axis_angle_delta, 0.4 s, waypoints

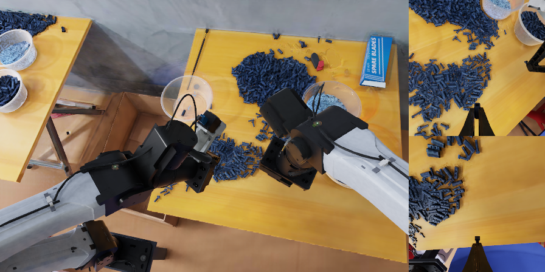R 230 -57 96, -2 18 -98, -33 -93 -16, 2. L 229 79 125, 46 -48 -75, -52 -83 22, 6. Camera 49 -3 720, 36 18 -92, 20 -97 -11

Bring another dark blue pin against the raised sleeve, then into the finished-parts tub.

right position: 1.5 -7.6 4.1; rotation: 0.60 -0.06 0.80 27.7; gripper: 0.0
left position: 2.5 -13.5 -1.6; rotation: -0.48 -0.70 -0.53 20.1; gripper: 0.3
